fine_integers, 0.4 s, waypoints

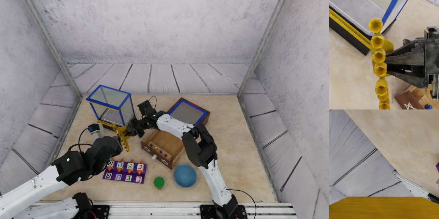R 336 163 131, -18 87 -47, -59 -48 -66, 13. L 231 177 236, 83 -4 -56, 20 -91 36, 59. Camera -141 -46 879, 65 0 -76, 0 -100 0
33585,16343,13052,-20362,5548,5697,1292,23073,17694,23567,25377,5194,13275,5942

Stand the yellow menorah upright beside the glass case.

34117,16804,16432,-19676,4736,4993,0,23073,17691,23566,25377,5192,13274,6010
